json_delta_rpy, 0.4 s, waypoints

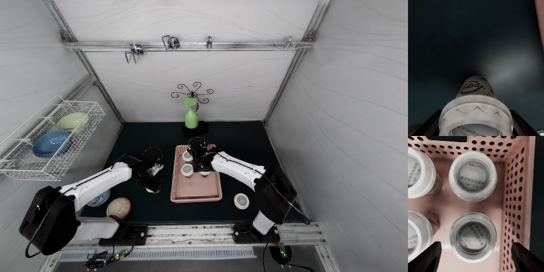R 298 -76 111, 40 0 -91, 5 -100 2, 86. L 212 206 67, 6 -3 -100, -41 -91 1, 72. Camera -66 -60 794, 65 -1 -76, -1 -100 0

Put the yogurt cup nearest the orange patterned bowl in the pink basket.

{"right": {"position": {"x": -77.8, "y": -91.6, "z": 16.0}, "rotation": {"roll": 0.0, "pitch": 11.0, "yaw": 11.3}, "grip": 0.90}, "left": {"position": {"x": -0.9, "y": -4.3, "z": 40.3}, "rotation": {"roll": 0.3, "pitch": 0.1, "yaw": 0.0}, "grip": 0.70}}
